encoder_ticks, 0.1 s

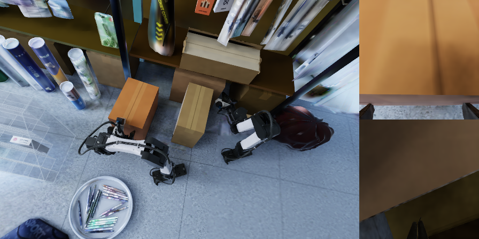R joints 0 91 11 84 -4 -63, 368 -218 182, 99 8 7, -3 -45 89, 0. L joints 59 104 82 -79 53 95, 269 420 181, 63 -50 -59, -54 -83 12, 92. Camera -118 380 1186, 34 -24 -91, -29 -95 15
2050,3084,2170,3004,2002,1328,0,2722,3228,2978,1149,2655,3126,92

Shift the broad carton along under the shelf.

2050,3084,2170,3004,2002,1328,0,2619,3180,2922,1254,2724,2983,92
